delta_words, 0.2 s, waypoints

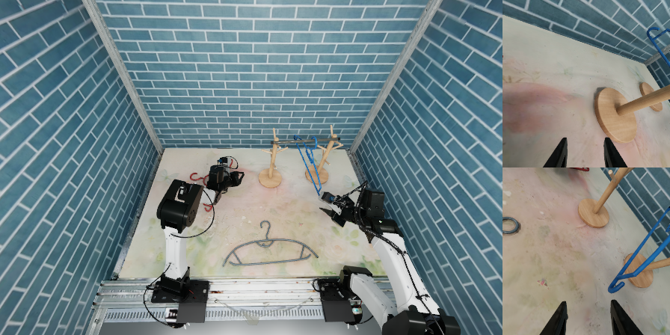R 304 702 392, -48 60 64, 52 -40 76, 37. L -43 813 622, 59 37 72, 74 -60 -30, 33. Camera 892, 1 77 64, 100 -2 0

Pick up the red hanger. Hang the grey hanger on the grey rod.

R left 32 down 24 near 21 tipnear 6 ccw 9 tipleft 4 open 1 L left 30 up 19 away 15 tipaway 4 cw 6 tipleft 9 open 1
